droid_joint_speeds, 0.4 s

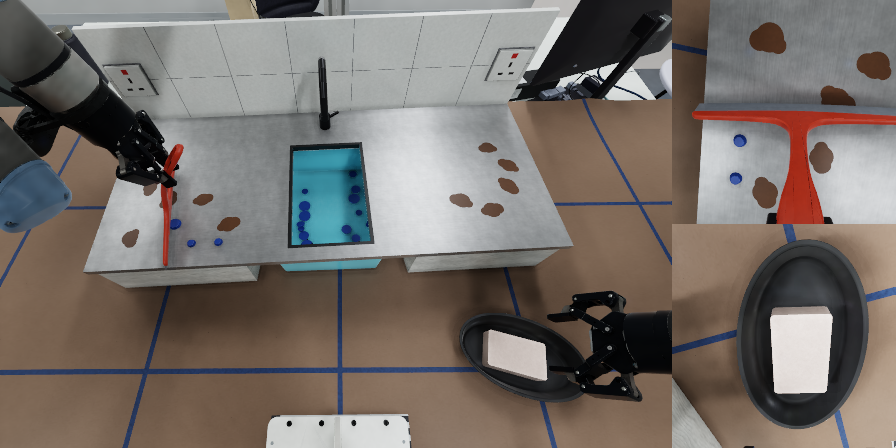R joints 18 -115 126 -32 98 -172, 226 -353 158, 13 41 -90, -96 29 0, 80. L joints -57 -112 -111 -91 -135 206, 507 294 262, 2 -23 -97, 99 17 -2, 35. Camera 154 -2 700, 49 0 -87, -2 -100 -1

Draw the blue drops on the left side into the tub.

[-0.01, -0.02, -0.01, -0.01, -0.01, 0.00, 0.08, 0.05, -0.12, 0.06, 0.03, 0.03, -0.05, 1.00]
